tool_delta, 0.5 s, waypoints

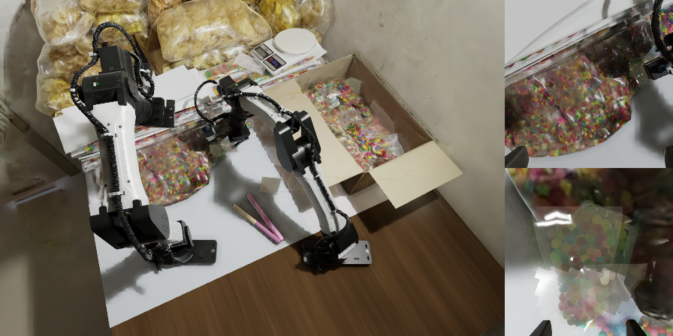R -87 849 585, -26 96 -6, -40 -5 91, 52. L -264 590 474, 0 89 46, 100 1 -1, 94. Camera 896, -1 88 48, 100 1 0

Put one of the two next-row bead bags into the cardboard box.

R499492538506499500499 L500500500
